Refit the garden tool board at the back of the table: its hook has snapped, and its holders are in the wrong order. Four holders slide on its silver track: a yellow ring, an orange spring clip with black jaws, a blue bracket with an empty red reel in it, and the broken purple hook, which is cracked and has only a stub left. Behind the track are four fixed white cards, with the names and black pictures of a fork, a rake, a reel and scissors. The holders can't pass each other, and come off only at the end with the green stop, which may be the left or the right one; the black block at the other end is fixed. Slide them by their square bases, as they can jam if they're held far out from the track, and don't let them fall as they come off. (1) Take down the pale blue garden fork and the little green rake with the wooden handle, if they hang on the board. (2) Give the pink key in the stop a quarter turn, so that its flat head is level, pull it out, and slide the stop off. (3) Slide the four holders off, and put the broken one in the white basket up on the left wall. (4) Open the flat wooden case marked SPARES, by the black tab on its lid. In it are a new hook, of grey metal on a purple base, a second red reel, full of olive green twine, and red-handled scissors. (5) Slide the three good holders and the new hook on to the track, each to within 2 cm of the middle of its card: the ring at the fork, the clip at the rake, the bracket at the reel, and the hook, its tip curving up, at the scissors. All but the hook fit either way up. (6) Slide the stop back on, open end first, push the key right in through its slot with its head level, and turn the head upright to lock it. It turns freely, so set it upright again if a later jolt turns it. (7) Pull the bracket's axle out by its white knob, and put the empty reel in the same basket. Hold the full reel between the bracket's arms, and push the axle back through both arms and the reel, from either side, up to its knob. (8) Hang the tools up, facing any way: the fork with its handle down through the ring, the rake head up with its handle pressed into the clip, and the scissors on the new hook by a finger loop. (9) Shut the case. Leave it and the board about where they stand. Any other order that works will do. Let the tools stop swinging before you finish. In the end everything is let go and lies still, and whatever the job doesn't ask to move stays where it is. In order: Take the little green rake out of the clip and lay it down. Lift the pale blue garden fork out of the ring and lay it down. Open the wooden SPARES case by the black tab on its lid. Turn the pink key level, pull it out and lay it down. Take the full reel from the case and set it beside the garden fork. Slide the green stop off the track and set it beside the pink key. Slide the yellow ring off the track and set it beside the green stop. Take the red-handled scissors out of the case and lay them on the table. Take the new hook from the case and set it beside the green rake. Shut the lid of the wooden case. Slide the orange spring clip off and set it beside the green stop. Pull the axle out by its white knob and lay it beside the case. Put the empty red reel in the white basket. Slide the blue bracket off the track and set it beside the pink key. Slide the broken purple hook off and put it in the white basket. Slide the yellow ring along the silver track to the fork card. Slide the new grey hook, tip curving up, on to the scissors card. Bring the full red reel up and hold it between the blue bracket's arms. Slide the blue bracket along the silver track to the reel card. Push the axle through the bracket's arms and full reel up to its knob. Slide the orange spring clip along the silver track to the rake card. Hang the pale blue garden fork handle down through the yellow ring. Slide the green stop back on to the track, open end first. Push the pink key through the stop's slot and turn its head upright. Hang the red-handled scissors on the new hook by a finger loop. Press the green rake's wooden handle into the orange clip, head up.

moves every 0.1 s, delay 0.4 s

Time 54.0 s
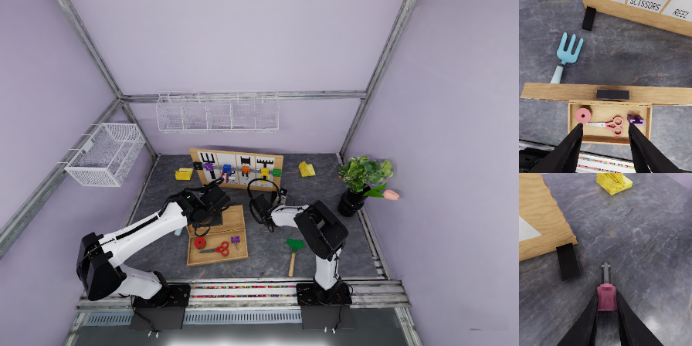C551 R521721368541568560585496447023 L448688337488592537598505518058

R503503506 L483507494516482499500
R503503506 L483507494515482499500
R503503504 L488497504515486498500
R503502503 L491497509516488498500
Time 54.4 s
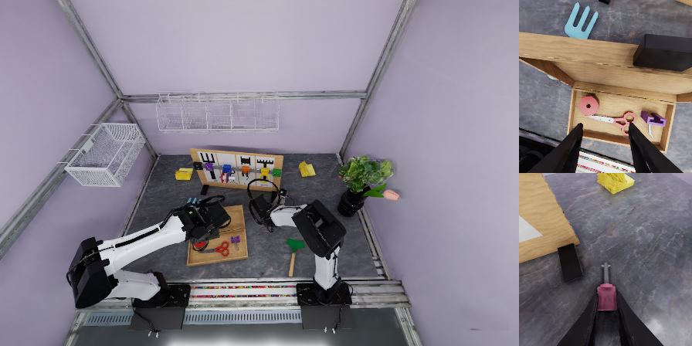C551 R520723369541568561584498446023 L443699326482592535595508530058

R502502501 L492497512516490498500
L490500510515491500500
L492498511514492499500
L494495513514493499500
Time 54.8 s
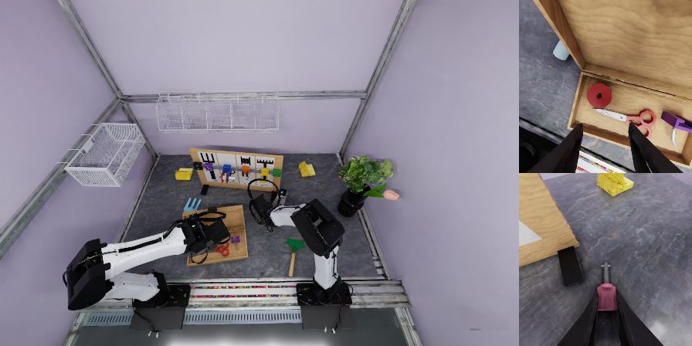C551 R521723370541566562584499445023 L439706318476591533591509542058

L496492515514494499500
L497490519514496499500
L497490522513497500500
L496492524513498500500
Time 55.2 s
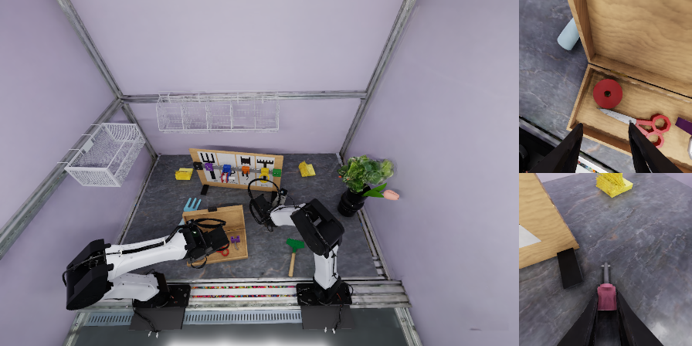C551 R521723371542566563583500445023 L437712315474591532587508548058

L496492524513499501500
L495493524512499502500
L496491523512500502500
L496489523512500502500
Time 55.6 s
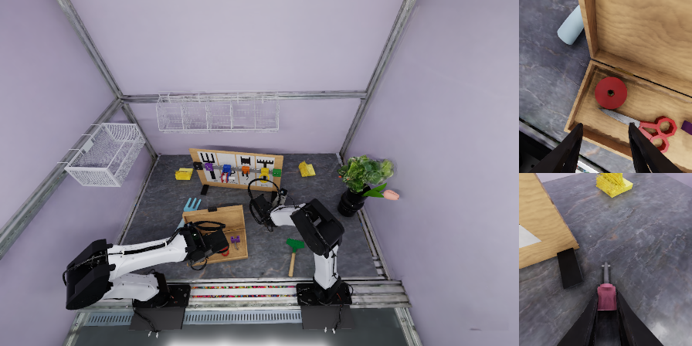C551 R521723371542566563583500445023 L437714315474591533586506551058

L496487521511500503500
L496486521511500503500
L496486520511500503500
L496485520511500503500
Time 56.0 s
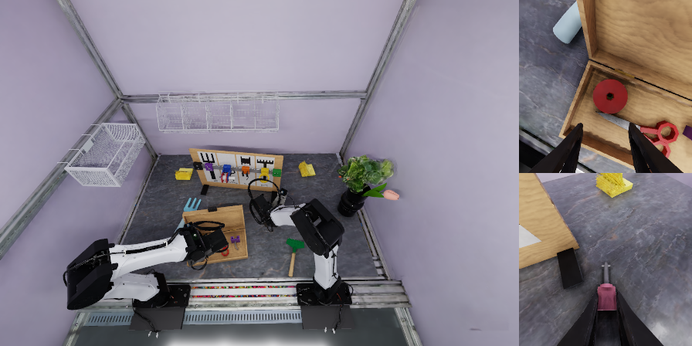C551 R521723371542566563583500445023 L437716316475591533586505552058

L497486518511500503500
L498487516509500502500
L500488513508500501500
L501491509506500500500
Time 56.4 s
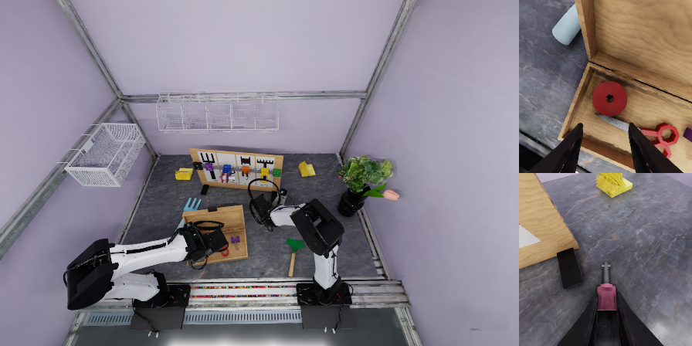C551 R521723371542566563583500445023 L436716317475590534586505552058

L501495505503500500500
L500498501
hold
hold
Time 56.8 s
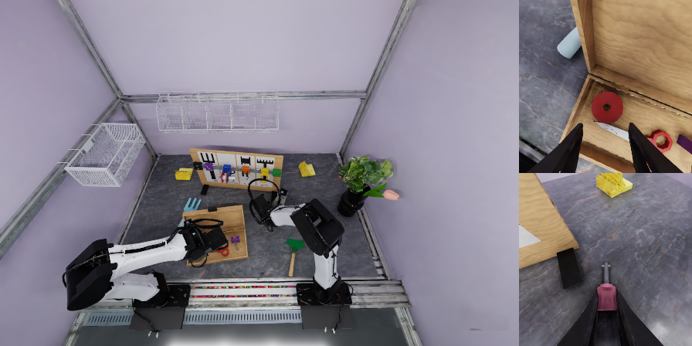C551 R521723371542566563583500445023 L435714320473587540585503552058

hold
hold
hold
hold
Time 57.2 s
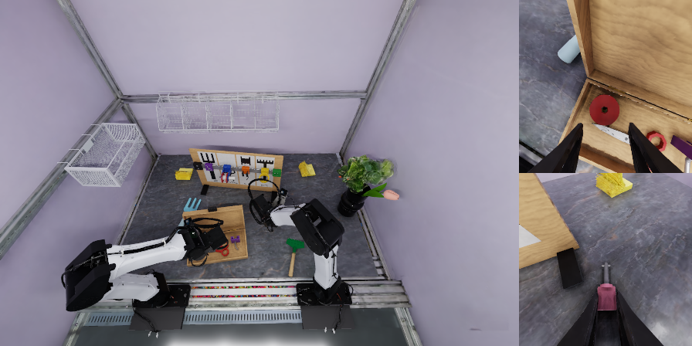C551 R521723371542566563583500445023 L435713321473586542586502552058

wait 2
R499500500499500500520 L497510503
R499500500499500500520 L495519507
R495492493500500500513 L492528510
R490481489 L491535510
R485470482504501504540 L495527507
R481460477506501506540 L501516505
R485462485508502506523 L504509502
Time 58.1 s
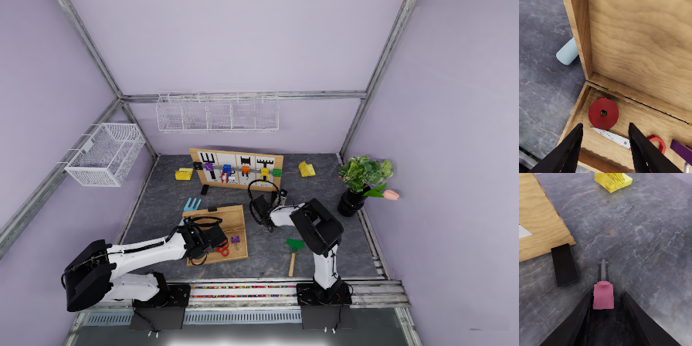C551 R522725370543567561584497445042 L435713323473586543585500553058

R492465496513504511500 L502508499
R497470505516506515500 L499508497
R497468509520506519500 L498509496
R493464514524506523500 L498508496
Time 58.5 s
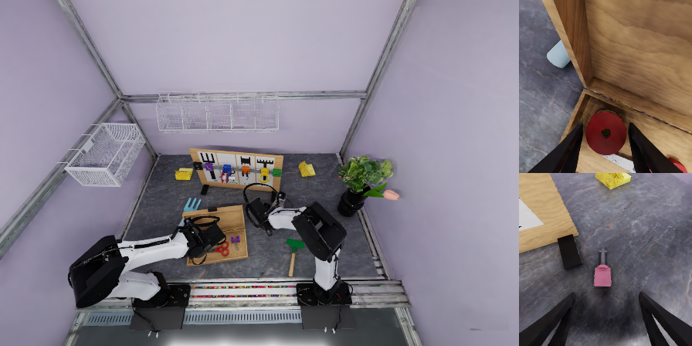C551 R518721363541569560584497446082 L433720326472586542585502553058

R491461517525506526500 L498505497499500500494
R490461518526507527500 L499502499500500500494
R489460518526506528500 L500501500500500500488
R488460517526506528500 L500500500500500500488
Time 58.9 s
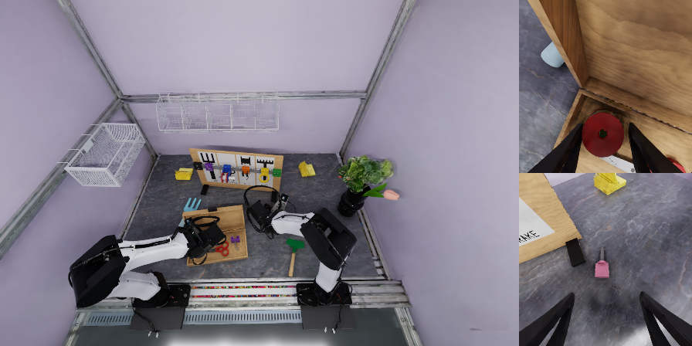C551 R517716361536568564582510444084 L433721326473586543585501552058

R488459517526506528500 L500500500500500500488
R488457518526506529500 L500500500500500500488
R489456517526506529500 L500500500500500500494
R490455516526506530500 L500500500500500500494
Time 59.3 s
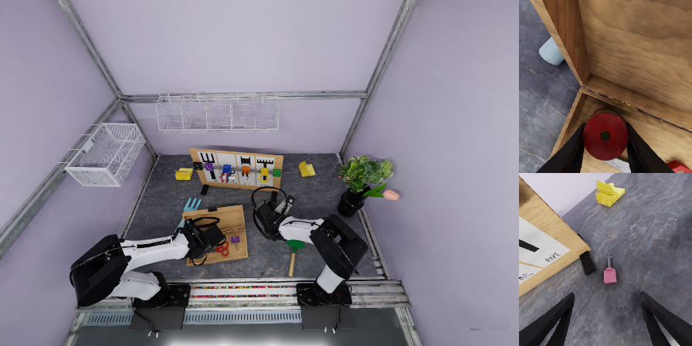C551 R516711363527562574575536444084 L433722325473587542586502552048

R491454516527506530500 L500500500500500500494
R491453515527506530500 L500500500500500500504
R492452515527506530500
R493450516527506530500
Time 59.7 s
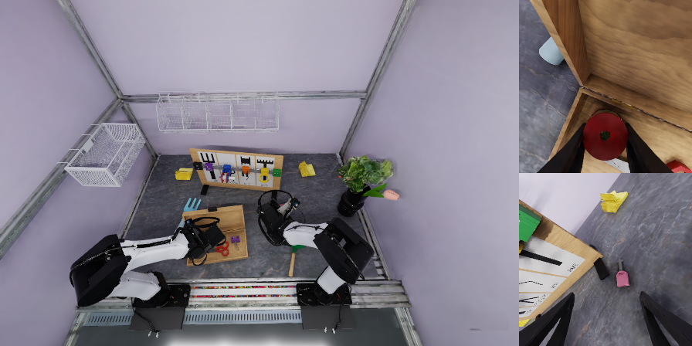C551 R514705366519553583562559448084 L433722325473587542586502552047

R494451517527507529500
R495453517526507529500
R496454517526507528500
R497453517526507529500
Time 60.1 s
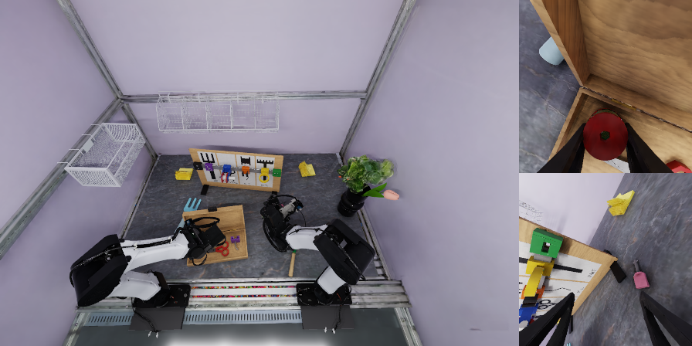C551 R512698369512541590544579458084 L433722325473587542586502552047

R498453518524507527500
R499455518522506525500
R498455518521505522500
R498459513517504518500
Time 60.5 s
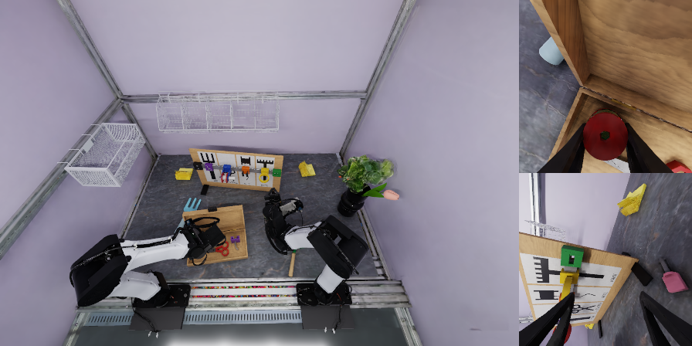C551 R511690374509526596524593472084 L433722325473587542586502552047

R499466511513503513500
R500469511511502510500
R500473513509502508500
R499476513508501507500
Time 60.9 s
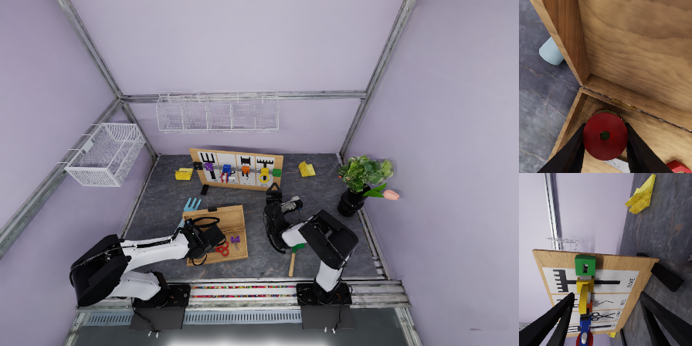C551 R511684379510515598507599484084 L433722325473587542586502552047

R497477513508500507500
R496477512508500506500
R496478510508500506500
R495477507507499506500
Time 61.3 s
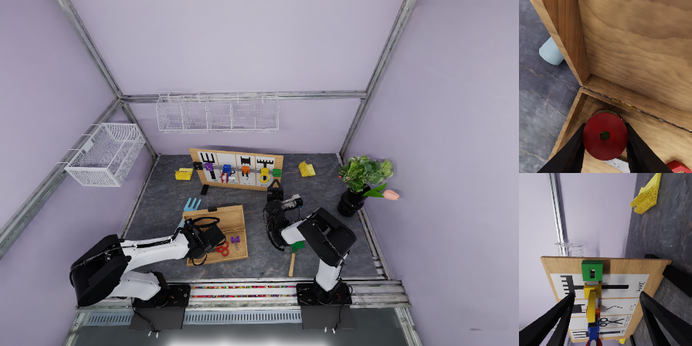C551 R512682381512512599502599488084 L433722325473587542586502552047

R496477505507499506500
R496477504507499506500
R496477504507500505500
R496477504507500505500
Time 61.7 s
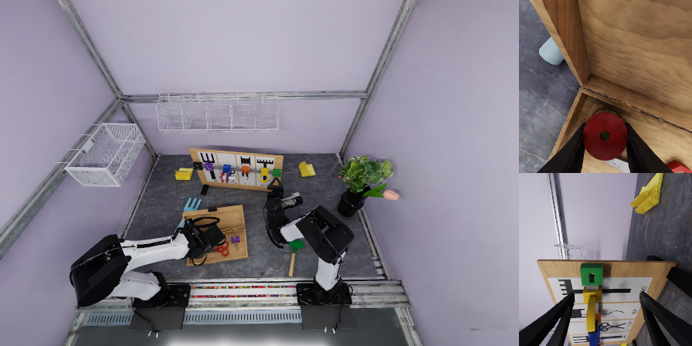C551 R512682384512511599501599489084 L433722325473587542586502552047

R497479503507500505500
R498484501505500503500
R499490500503500502500
R500492499
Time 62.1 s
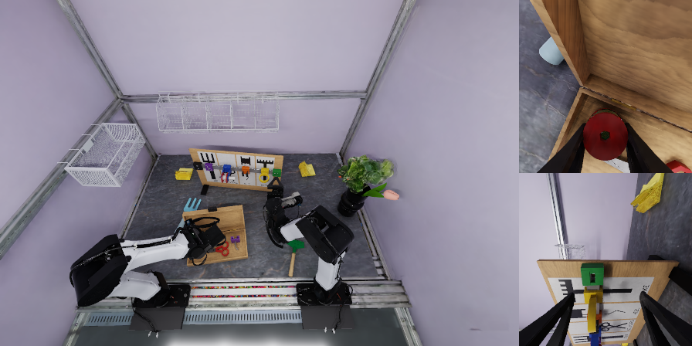C551 R512681384512510599500599490084 L433722325473587542586502552047

R500494499
R500496499
hold
hold
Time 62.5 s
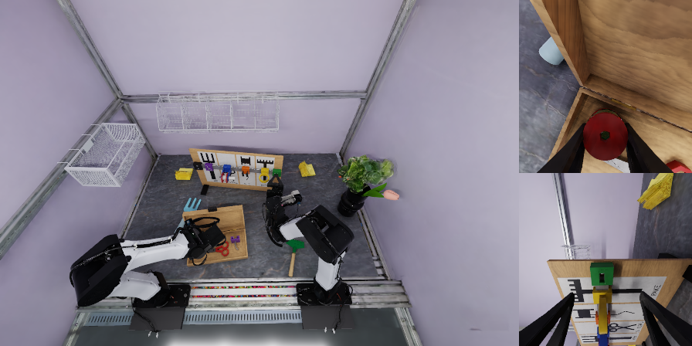C551 R511677385511507599497600494084 L433722325473587542586502552047

hold
R502501507 L500488500
R503501514 L500476500
R502501517 L500461500
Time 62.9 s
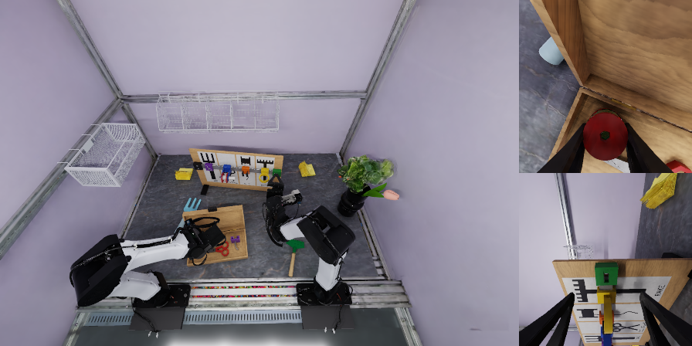C551 R511675385511505599496600495084 L433722325473587542586502552047

R502507517 L501450502
R499514515496498497500 L498447500
R498518511495498496500 L495462497
R498518511496498496500 L481470491498497503500
R498516513496498496500 L469475487498495503500
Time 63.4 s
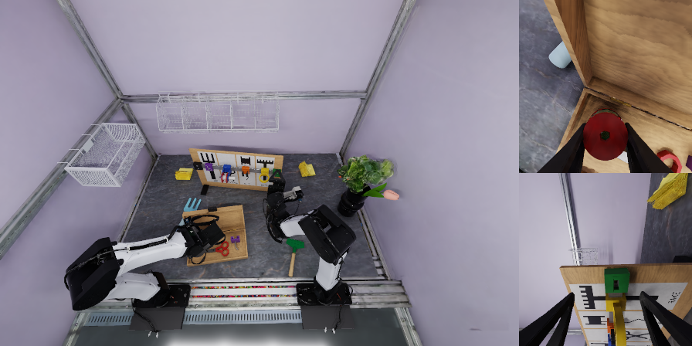C551 R513671388513502599493600499084 L433716325474587542586501552047

R499515515496498497500 L462471485499494502500
R498513512496498497500 L459477494500494501500
R497515507496498497500 L457487502499495501500
R496517504495498497500 L457496508499496502500
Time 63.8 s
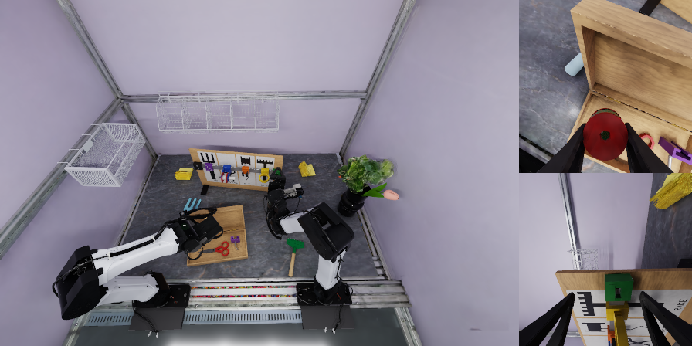C551 R513671392513502599494600499084 L432705325473587542585500553047

R496518503495498497494 L461503512498498502500
R497517502496499497494 L465506517499501501500
R497516502496499497488 L468506522501501500500
R498514502497499498488 L479504520503503500500
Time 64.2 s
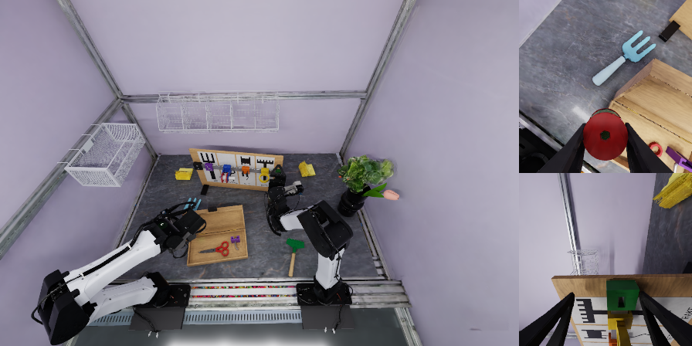C551 R514671394513502599494600499084 L418699325469587539578500562047

R498508501498499498488 L481504525504504500500
R499503500499500499488 L479507529504503500500
R500501500500500500488 L472511533504500500500
R501500500500500500488 L482507527504502500500
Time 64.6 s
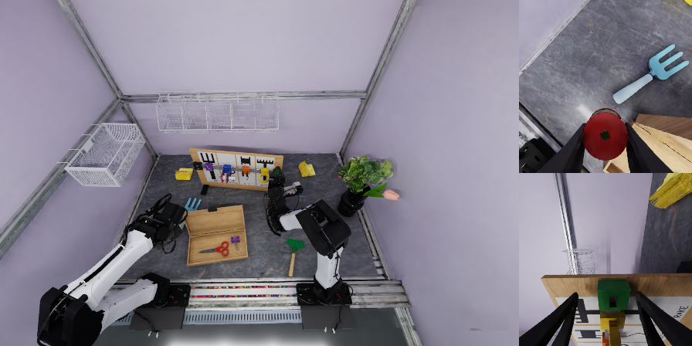C551 R513674395513504599495600496072 L404702327464588532572505569047

R501500500500500500488 L487508532505502499500
R501500500500500500488 L487511537506501499500
R501500500500500500488 L483516540506499500500
R501500500500500500488 L487510536507499500500
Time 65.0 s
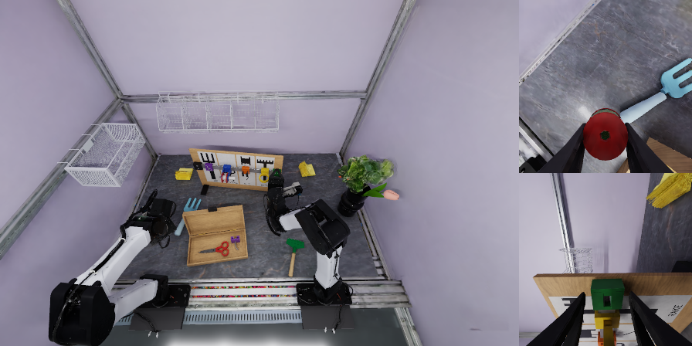C551 R513675395512505599496600495053 L395706332463588529570506571047

R501500500500500500488 L492508533509501500500
R501500500500500500494 L495507528509501500500
R501500500500500500494 L495509524508500501500
R500500500500500500494 L496510519506500501500
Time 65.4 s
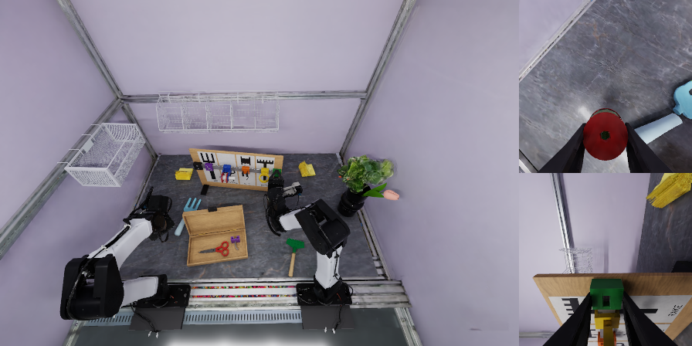C551 R513675395512505599496600495038 L390713339463589526569507572047

R500500500500500500504 L496508517506500501500
L497503515506500500500
L498502512506500500500
L499503510505500500500
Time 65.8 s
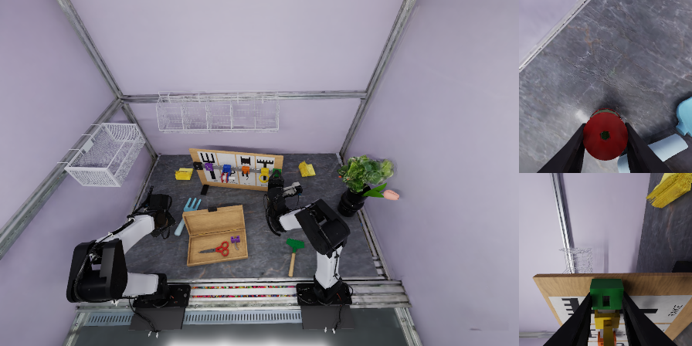C551 R513675395512505599496600495037 L388718344463588529569505572047

L500505508504500500500
L500506508504500500500
L500505508504500500500
L500502508504500500500
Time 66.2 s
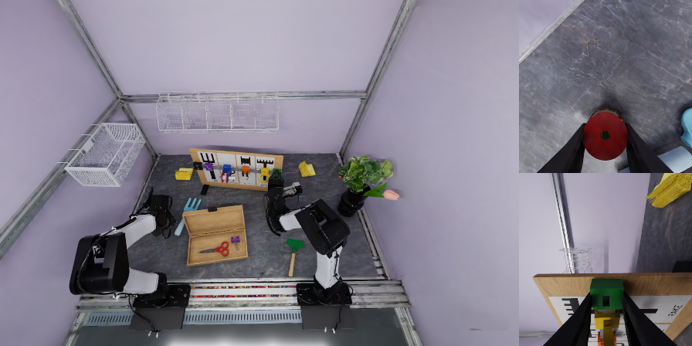C551 R513675395512505599496600495037 L387720346463588530569504572047

L500500509504500501500
L500499507503500500500
L500499506503500500500
L500499505
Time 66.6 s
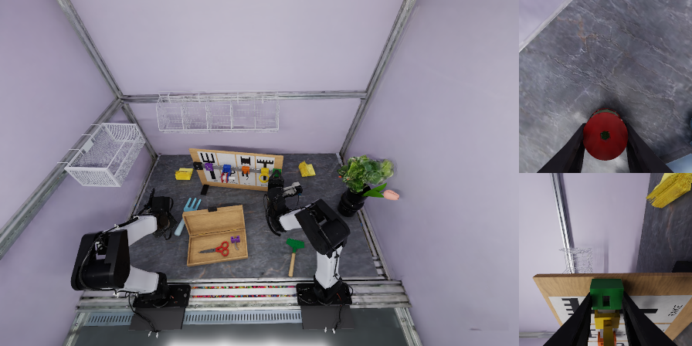C551 R513675395512505599496600495037 L387723346463588530569504572047

L500499505
L500499504
L500499503
L500499502
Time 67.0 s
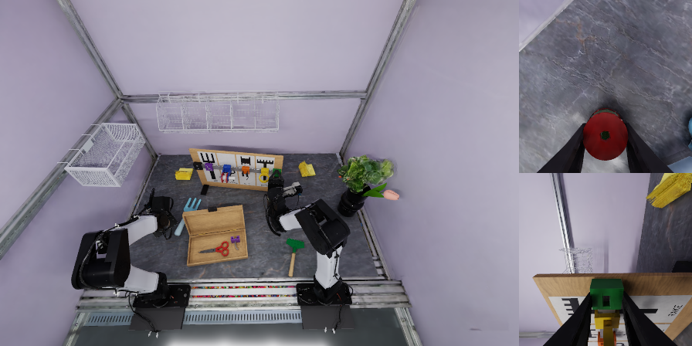C551 R513675395512505599496600495037 L387723347463588531569503572047

hold
hold
hold
hold
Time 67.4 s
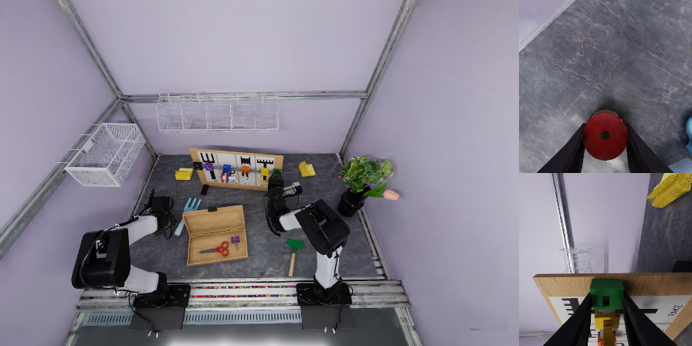C551 R513675395512505599496600495037 L387723348463587533569502572047

R505500499500500500508
R509500497
R520500495
R530500494
R538500493
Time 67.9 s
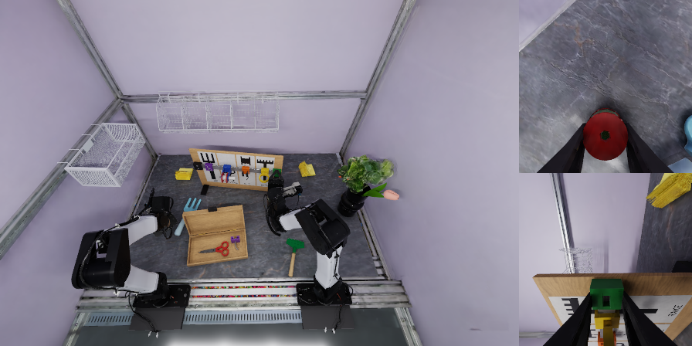C551 R513675395512505599496600495037 L387723348463587533569502572047

R538500492
R529500493
R517495494
R504490495503498501500
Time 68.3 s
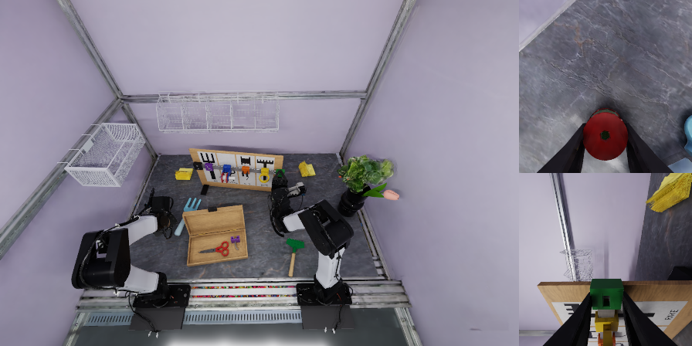C551 R517675394510505599496600496038 L387723348463587533569502572047

R498489495503497501500
R499497492495498502500
R500502489487498503500
R501508487480498503500
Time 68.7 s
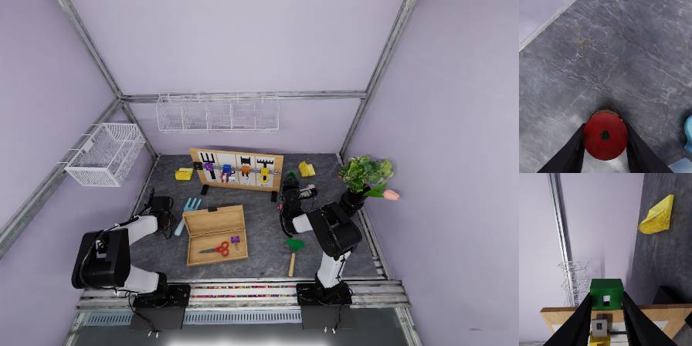C551 R530678394514508599497600493038 L387723348463587533569502572047

R502516486476498503500
R503524488472498503500
R503527488471498503500
R503526486470498503500
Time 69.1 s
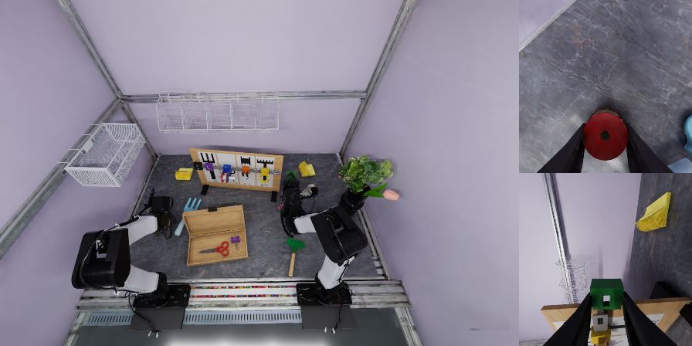C551 R529677392511514598497599487038 L387723348463587533569502572047

R502525484470499503500
R502524482471499503500
R502523481471499503500
R504523479471499503500
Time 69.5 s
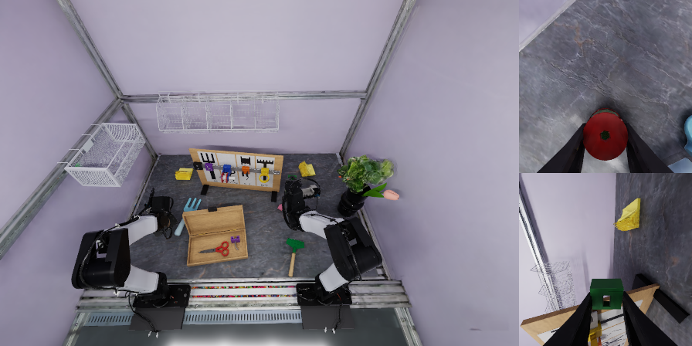C551 R531683390509538592496593462038 L387723348463587533569502572047

R504521479471499503500
R503524479471499502500
R502527478469499502500
R503529476469498501500
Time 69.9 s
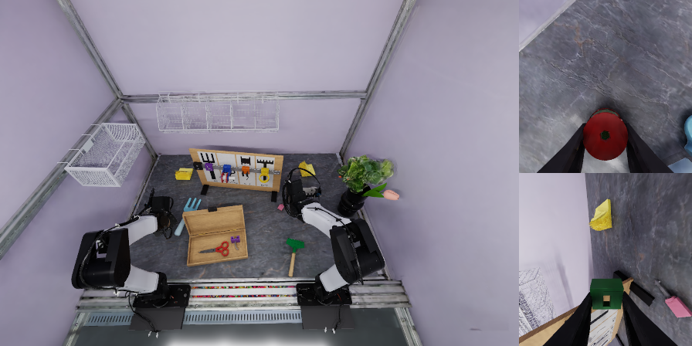C551 R531689388507560580495580441038 L387723348463587533569502572047

R504526476469499501500
R504524475470499501500
R503522475470498501500
R503522474469498501500
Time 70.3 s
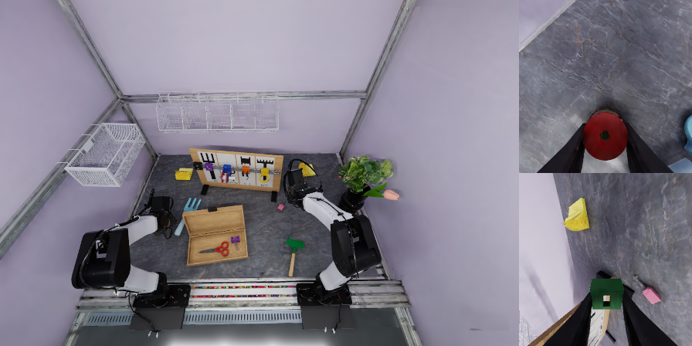C551 R533695385504581559495559420038 L387723348463587533569502572047

R504521473469498501500
R504521472469498501500
R504520470469497500500
R503520473475497500500
